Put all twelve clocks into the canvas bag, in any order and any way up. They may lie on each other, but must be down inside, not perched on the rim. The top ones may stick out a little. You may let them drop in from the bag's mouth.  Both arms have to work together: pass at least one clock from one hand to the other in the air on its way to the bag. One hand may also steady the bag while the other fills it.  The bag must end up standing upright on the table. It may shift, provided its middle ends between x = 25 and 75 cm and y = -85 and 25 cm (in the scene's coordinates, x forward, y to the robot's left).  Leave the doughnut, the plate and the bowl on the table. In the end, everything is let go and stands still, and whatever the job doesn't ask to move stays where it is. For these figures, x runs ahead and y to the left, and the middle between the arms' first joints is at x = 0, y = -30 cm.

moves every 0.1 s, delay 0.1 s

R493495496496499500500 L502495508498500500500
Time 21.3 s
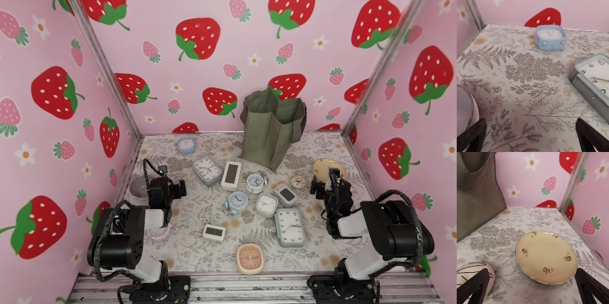C549 R599694381520522596598487483095 L434702383491547588599498511096

R486490491492499501500 L504491516496500500500
R478487486488498502500 L506489528494499499500
R475491483483498503500 L508489534492499499500
R475505480477498504500 L507499533489498499500
R475515477472498505500 L507505530486497499500
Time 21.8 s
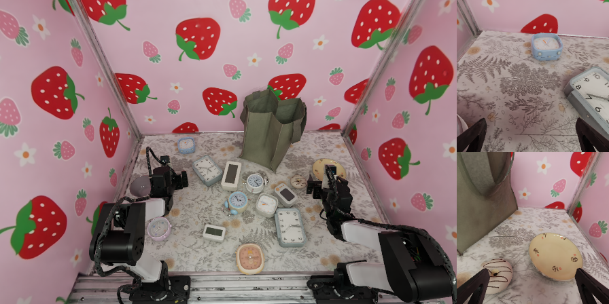C549 R589686377512530595599488491095 L437697394493551586600498510096

R476519473470498505500 L506508529485497499500
R476518472470498505500 L506507529485497499500
R476515471471498505500 L506507528485496499500
R476513470472498506500 L507508527485496499500
R475511469473498506500 L507509526485496499500
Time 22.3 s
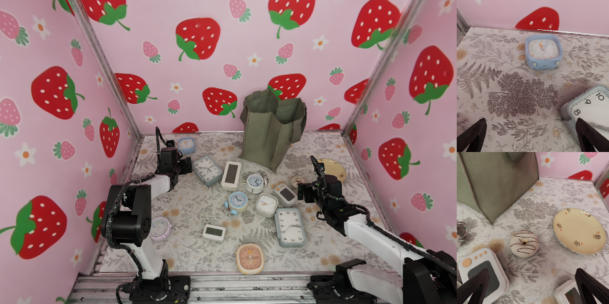C549 R577690370502560580600493502095 L440697408491562578599499512096

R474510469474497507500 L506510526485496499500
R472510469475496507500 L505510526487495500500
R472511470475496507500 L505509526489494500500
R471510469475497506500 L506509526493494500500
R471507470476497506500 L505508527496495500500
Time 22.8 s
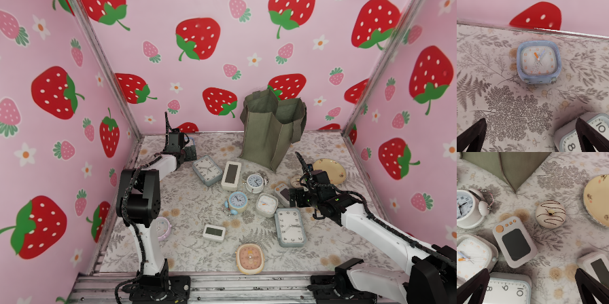C549 R565692361492580560599502511095 L443699422489571570599500516096

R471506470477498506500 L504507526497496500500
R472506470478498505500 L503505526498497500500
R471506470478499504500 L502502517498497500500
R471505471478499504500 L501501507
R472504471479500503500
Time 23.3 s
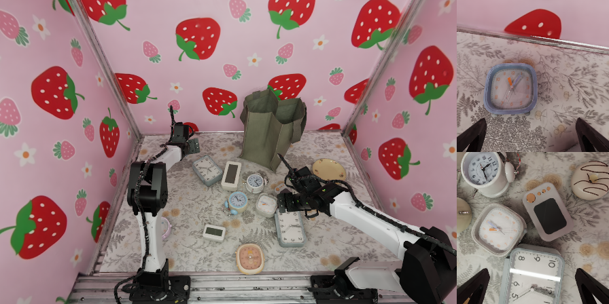C549 R553695351485592536598510515095 L444700431488571569598499518096

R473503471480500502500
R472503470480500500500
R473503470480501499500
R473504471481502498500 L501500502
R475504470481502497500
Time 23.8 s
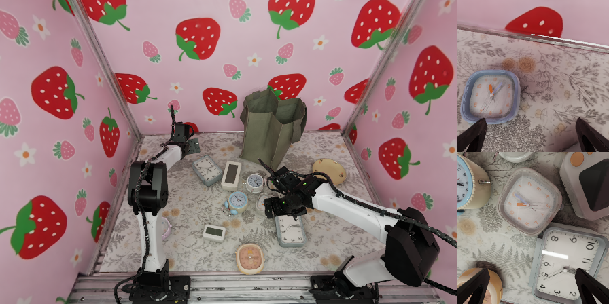C549 R541697343484598515598514516095 L444700431487572568598500519096

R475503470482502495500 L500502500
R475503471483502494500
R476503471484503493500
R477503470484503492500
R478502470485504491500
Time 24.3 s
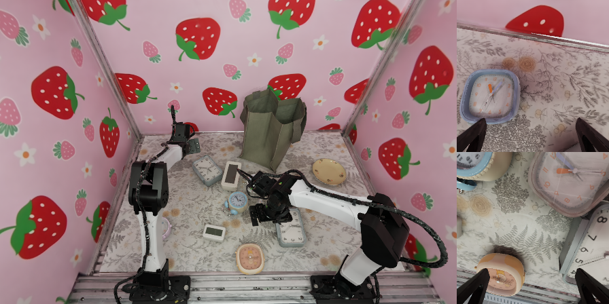C549 R528700334489599497598511515095 L444701431486573568598500520096

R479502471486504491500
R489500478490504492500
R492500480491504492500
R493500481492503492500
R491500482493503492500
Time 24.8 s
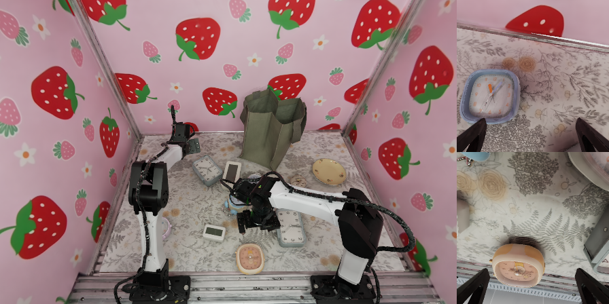C549 R520701327495599487599507513095 L444701431486573568598500520096

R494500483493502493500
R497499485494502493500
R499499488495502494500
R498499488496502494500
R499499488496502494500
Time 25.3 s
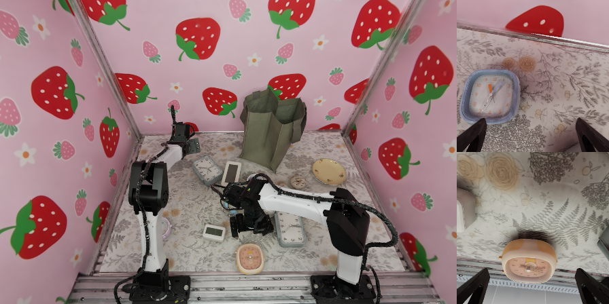C549 R515702323498599483599504513095 L444701431486572568598500520096

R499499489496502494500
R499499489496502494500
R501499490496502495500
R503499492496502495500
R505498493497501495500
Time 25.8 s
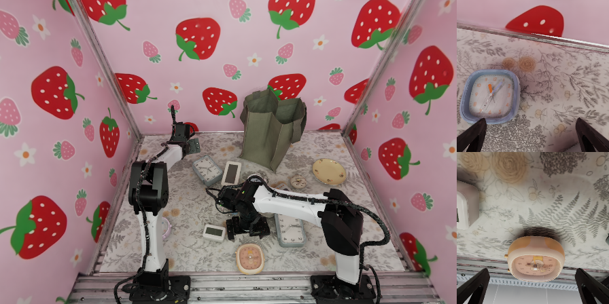C549 R513702321500598482599503512095 L444701431486572568598500520096

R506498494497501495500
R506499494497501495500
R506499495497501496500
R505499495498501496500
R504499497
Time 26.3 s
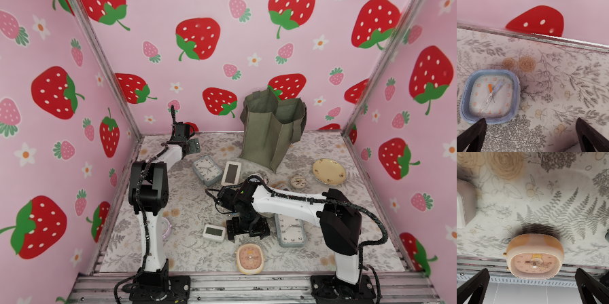C549 R514702320502598480599500511095 L444701431486572568598500520096

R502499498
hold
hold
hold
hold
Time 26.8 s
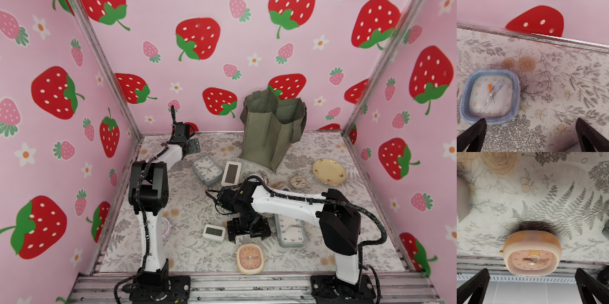C549 R514702320504598479599499511095 L444701431486572568598500520096

hold
R500510501500502501500 L493500496
R500520502500505501500 L486500491
R501527501500505501500 L478501485
R501529500500505500500 L471501480499501500500
R498526500500503501500 L467493479
R497523500501502502500 L469484482503502500500
R498522499501502502500 L474483484504503500500
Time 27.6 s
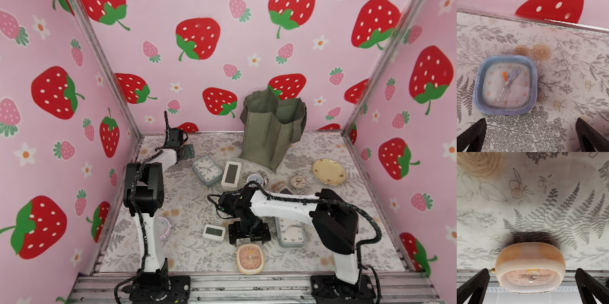C549 R515711319504598479600497507095 L434705425485575565598501521096

R499521498 L478485485504504500500
R498521497 L486488488503504500500
R498521496 L493490492503503500500
R499516492 L498489495503502500500
R499512489 L500489495502502500500
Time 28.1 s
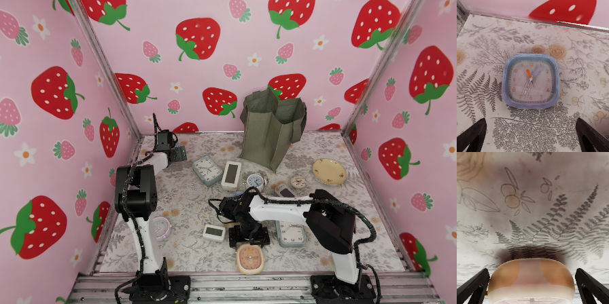C549 R515717318504598479600497506095 L429704422487573567598500519096

R499508491 L499489495
R499504492 L499490495
R500502492 L499491496
R501502491 L498496496
R501501489 L498500498
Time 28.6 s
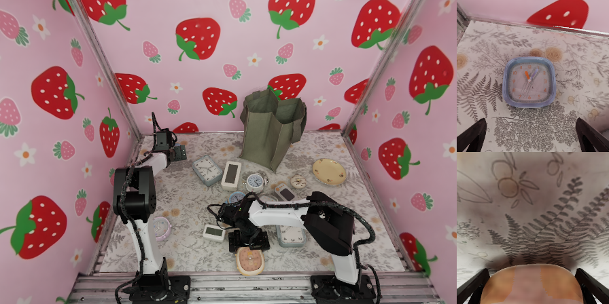C549 R515719314505598479600497506095 L429700421488572568598500517096

R501499489 L498502498
R500497491500500503500 L499502499
R501497493 L500502499
R501497495
R501497497
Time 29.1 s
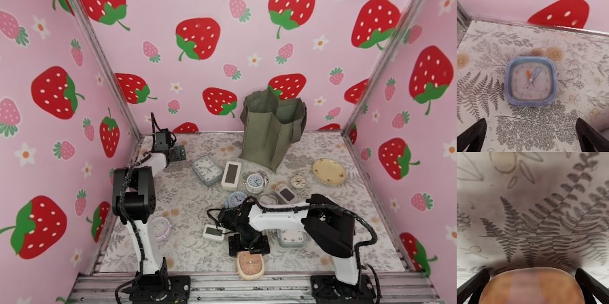C549 R515720312504598479600497506096 L429701421488572568598500517096

R501497497
R501497497500500503460
R501497497500500503460
R500497498500500502460
R498497500
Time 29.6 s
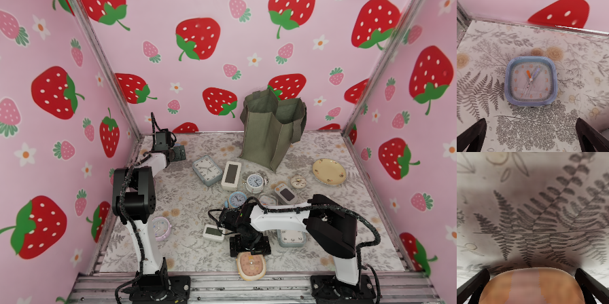C549 R516720311504598479600497506095 L429701421488572568598500517096

R498497501
R498497501
R499497500
R500498500
hold
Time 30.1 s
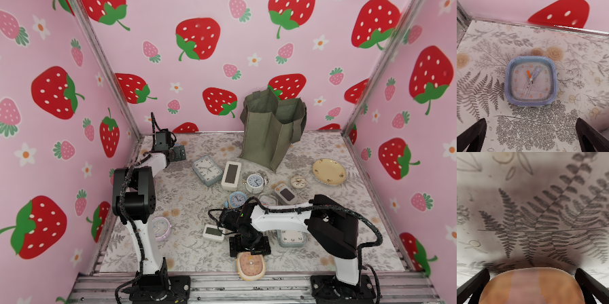C549 R515719311502598479600499506095 L429701421488572568598500517096

hold
hold
R503490502501500501490
R505480504
R510469510502500505490
R515463515503499506490
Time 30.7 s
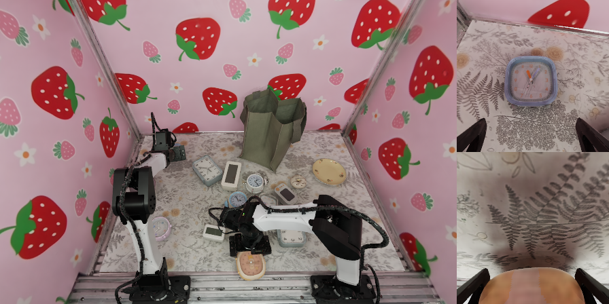C549 R515715311499598480600502506095 L429701421488572568598500517096

R519461520504499507490
R522464522504497507490
R524468521504496506490
R524470522505495507490
R518479516504495505490
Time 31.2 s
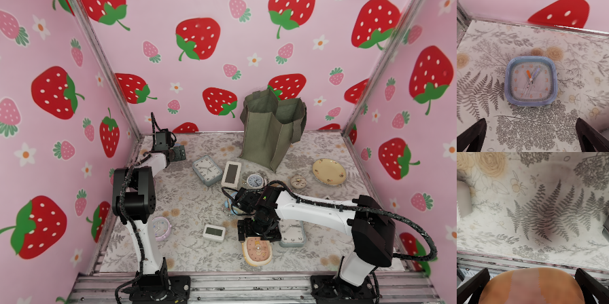C549 R521698321485598488599515504095 L429701421488572568598500517096

R516479517505495505490
R516477519505495506490
R517472525507495507490
R513476522506496507490
R510473523508495507490
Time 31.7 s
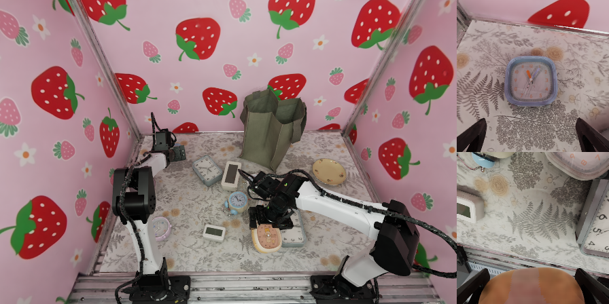C549 R529689328478597494597522505095 L429701421488572568598500517096

R508471526509495508490
R510465531511495510490
R507470527510495509490
R507470526510495508490
R507470528511494508490
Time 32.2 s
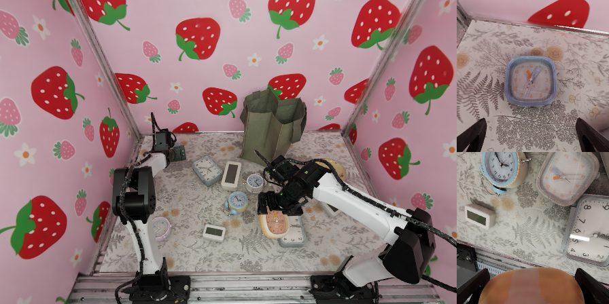C549 R534680337469595502595530509095 L429701421488572568598500517096

R509466533512495509490
R507470529511496507490
R506469528512495507490
R506469530513495507490
R509465535515495508490
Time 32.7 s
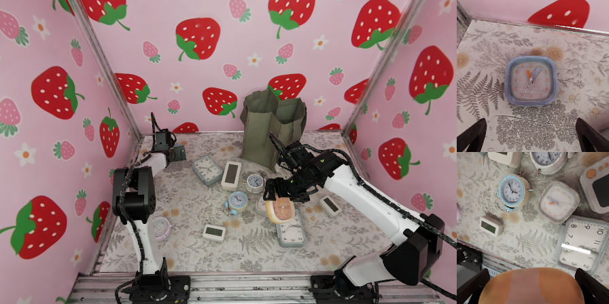C549 R539671347462592511592536514095 L429701421488572568598500517096

R507470531513496507490
R505469531514495506490
R505469533515495506490
R507465539517496506490
R505472535514497505490
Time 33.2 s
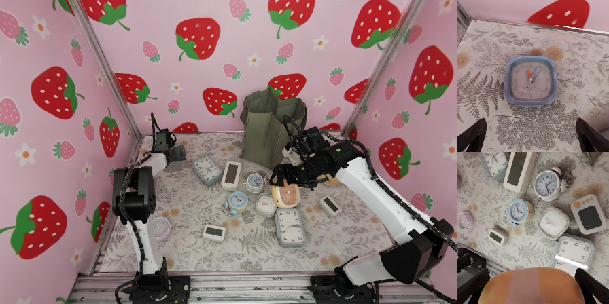C549 R544660357456587524590540519095 L429701421488572568598500517096

R503474537515496504490
R503474540515496504490
R505471546517497504490
R506467551520498504490 L498506507
R505466552521497504490 L497512513
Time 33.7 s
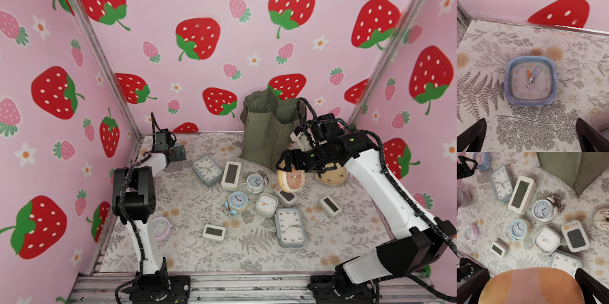C549 R549651367454581536589540524095 L429701421488572568598500517096

R503470546519497504490 L497513515
R503470547519498503490 L495516522
R504469548520498503490 L493514527
R504467551521498502490 L493511529504500500500
R505467553522499502490 L493509526504500500500
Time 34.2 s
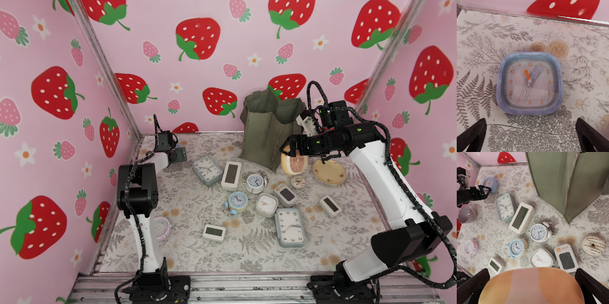C549 R552643380452574548588538529095 L428709426488575566598500518096

R504468551521499501490 L494507523504500500500
R504468551521499500490 L495505523504500500500
R505468551521499500490 L495506523504500501500
R506468552522500499490 L495508523504501501500
R506469551522500499490 L494509522504501501500
